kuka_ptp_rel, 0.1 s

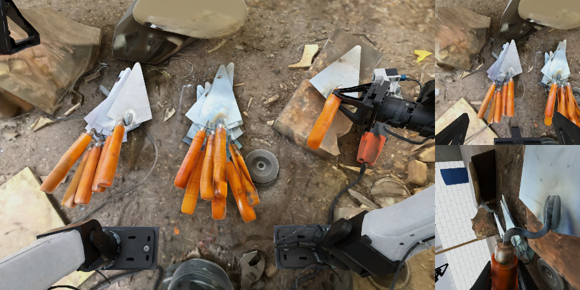R joints -38 118 59 -42 -66 -5, 327 -288 155, 51 76 -40, -32 -26 -91, 29. L joints 13 77 97 -85 7 11, 272 271 423, 44 -2 -90, 0 -100 2, 95. Camera 59 -4 667, 29 0 -96, -1 -100 0

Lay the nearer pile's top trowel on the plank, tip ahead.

R: PTP_REL {A1 -0.29, A2 1.00, A3 0.86, A4 -0.73, A5 0.01, A6 -0.81}
R: GRIP(0.0)
